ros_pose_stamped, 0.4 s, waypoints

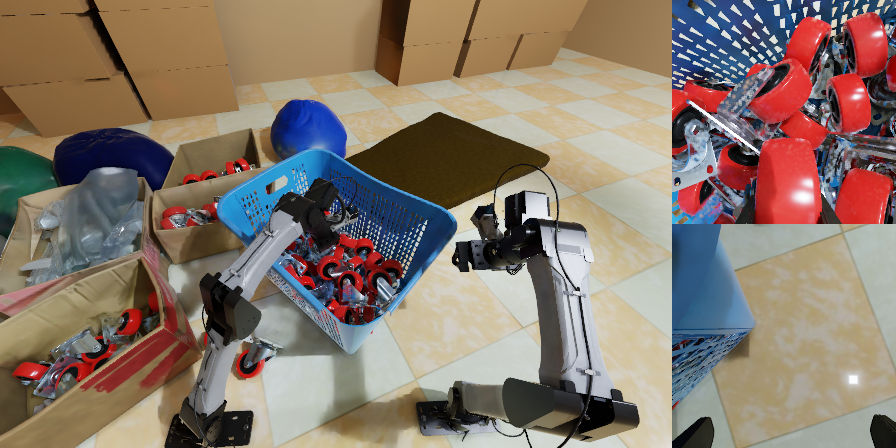R 279 -350 297, 46 2 -89, 1 -100 -2, 92. L 430 2 215, 38 -29 -88, -87 -44 -22, 31. Camera -90 13 833, 68 -4 -73, -4 -100 1
right_pose: {position: {x: 0.2792, y: -0.3505, z: 0.2974}, orientation: {x: -0.971, y: -0.003, z: -0.239, w: 0.010}}
right_gripper: {position: 0.0921}
left_pose: {position: {x: 0.4297, y: 0.0021, z: 0.2155}, orientation: {x: 0.812, y: -0.529, z: 0.245, w: 0.021}}
left_gripper: {position: 0.0311}

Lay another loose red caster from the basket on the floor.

right_pose: {position: {x: 0.2792, y: -0.3505, z: 0.2975}, orientation: {x: -0.971, y: -0.003, z: -0.239, w: 0.010}}
right_gripper: {position: 0.0922}
left_pose: {position: {x: 0.4264, y: 0.0071, z: 0.2542}, orientation: {x: 0.803, y: -0.520, z: 0.288, w: 0.030}}
left_gripper: {position: 0.0000}
